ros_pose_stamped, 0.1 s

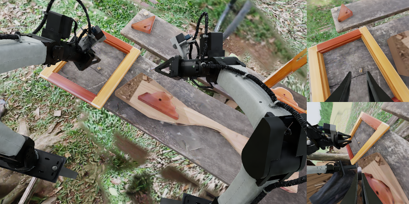R 386 1 147, 1 84 -54, 46 -49 -75, 9. L 398 241 80, 56 -40 -72, -61 -80 -2, 33. Camera -5 17 712, 43 -5 -90, 26 -95 17
right_pose: {position: {x: 0.3857, y: 0.0011, z: 0.1470}, orientation: {x: -0.855, y: -0.205, z: -0.115, w: 0.463}}
right_gripper: {position: 0.0088}
left_pose: {position: {x: 0.3985, y: 0.2409, z: 0.0797}, orientation: {x: 0.878, y: -0.301, z: 0.357, w: 0.108}}
left_gripper: {position: 0.0325}

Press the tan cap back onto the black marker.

right_pose: {position: {x: 0.3858, y: 0.0098, z: 0.1535}, orientation: {x: -0.840, y: -0.217, z: -0.130, w: 0.480}}
right_gripper: {position: 0.0000}
left_pose: {position: {x: 0.3931, y: 0.2373, z: 0.0581}, orientation: {x: 0.869, y: -0.319, z: 0.353, w: 0.136}}
left_gripper: {position: 0.0315}
